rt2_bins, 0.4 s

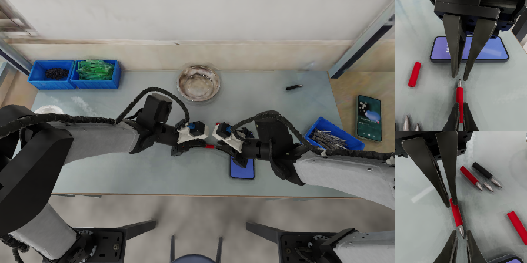R 280 -57 29, 26 74 -62, 94 -34 -1, 14. L 284 -1 30, -6 -86 -51, -100 6 1, 7. Camera 96 2 602, 37 2 -93, 2 -100 -2

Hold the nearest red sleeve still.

0 128 129 122 128 128 128 221 129 127 123 128 128 128 238
